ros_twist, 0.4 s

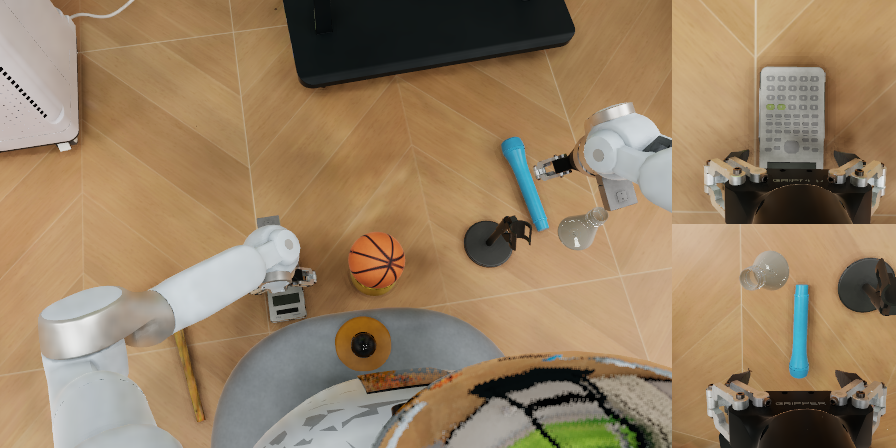R 490 -442 244, 34 -16 -93, -13 97 -21, 101. L 361 137 15, 1 0 -100, 4 -100 0, 101. Camera 75 57 1244, 33 -4 -94, -12 -99 0

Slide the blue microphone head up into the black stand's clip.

right_twist: {linear: {x: -0.009, y: 0.008, z: -0.139}, angular: {x: 0.01, y: 0.00, z: -0.01}}
right_gripper: {position: 0.070}
left_twist: {linear: {x: -0.002, y: -0.002, z: 0.137}, angular: {x: 0.00, y: 0.00, z: 0.00}}
left_gripper: {position: 0.101}
